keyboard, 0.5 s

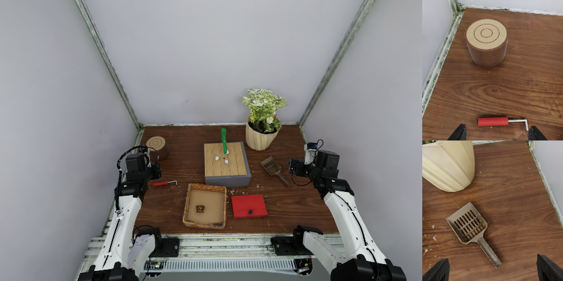R 408 671 422, 9 65 75, 99 2 -14, 89. L -281 671 414, -9 64 76, 99 0 12, 61. Camera 873, -1 76 65, 100 1 0

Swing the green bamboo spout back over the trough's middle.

esc
